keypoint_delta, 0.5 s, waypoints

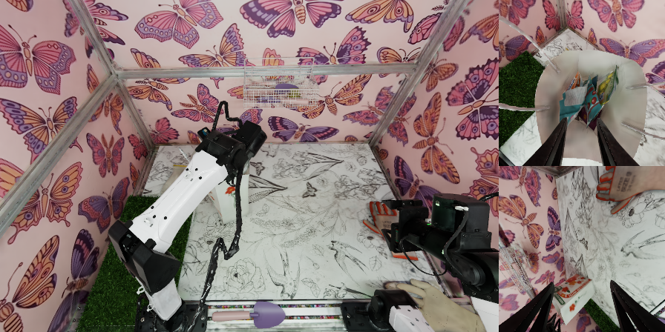R 361 524 253, -6 70 72, 5 72 -69, 78. L -97 504 415, -34 75 57, 78 -11 62, 41. Camera 798, -1 77 64, 100 1 0

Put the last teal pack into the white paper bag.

R500500500500496503500503497 L497511504478505490487495492
